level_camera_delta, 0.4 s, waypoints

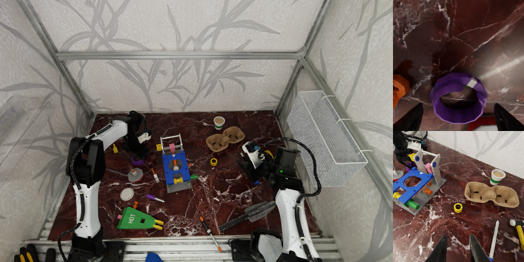R 182 690 405, -56 50 66, 76 -1 65, 29. L -299 857 541, 0 100 1, 86 1 -51, 87. Camera 892, 0 78 63, 100 0 0

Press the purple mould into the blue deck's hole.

R500500500500500500501 L500509498499499500501
